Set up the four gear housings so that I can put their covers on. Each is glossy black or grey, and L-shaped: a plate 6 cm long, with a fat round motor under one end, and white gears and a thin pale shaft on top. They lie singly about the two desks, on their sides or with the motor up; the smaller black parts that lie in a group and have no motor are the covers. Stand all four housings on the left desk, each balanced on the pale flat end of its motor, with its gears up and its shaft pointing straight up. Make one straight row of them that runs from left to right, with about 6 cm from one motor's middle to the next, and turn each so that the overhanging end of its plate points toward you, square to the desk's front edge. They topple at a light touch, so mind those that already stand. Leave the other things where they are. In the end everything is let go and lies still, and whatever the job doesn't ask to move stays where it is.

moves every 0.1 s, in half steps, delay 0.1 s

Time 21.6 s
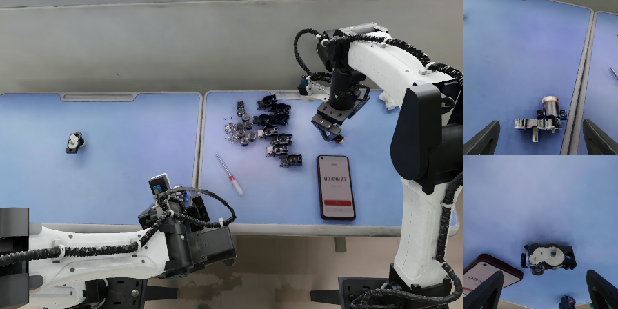C566 R557671345514598484568502573087 L458669301475559577594497533087

R502530506506506500500 L505528514
R504530504504506500500 L501526512
R504526500 L500522508502502506500
R504524500 L496518508502500506500
R504520500 L498512506502500506500
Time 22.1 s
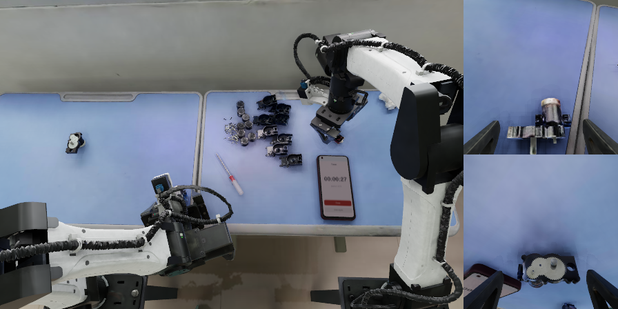C566 R558675345514598485569502573087 L458673302475559577595498532087

R504514502 L498508506
R504512504502506500494 L500508504502500504494
R502510502502506500494 L500506504502500504494
R502512502502506500492 L500508504502500504492
R502510502502504500494 L500508504502500504495
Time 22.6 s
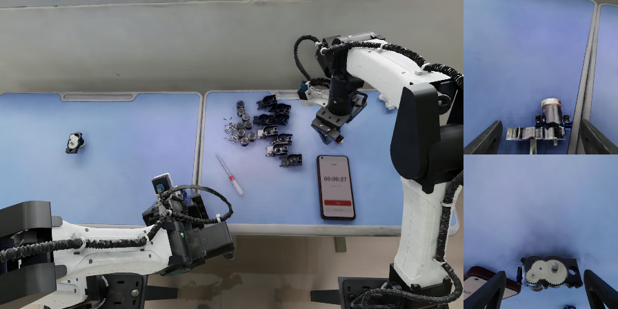C566 R558676345514598485569501572079 L458674303475559577595499532079

R502508502502502500492 L500506504502500504492
R500504502502502500494 L500500504502500502494
R500502502500500500477 L502496504502500502477
R500500500500500500480 L502496502502500500480
R500500500500500500490 L502498502502500500490
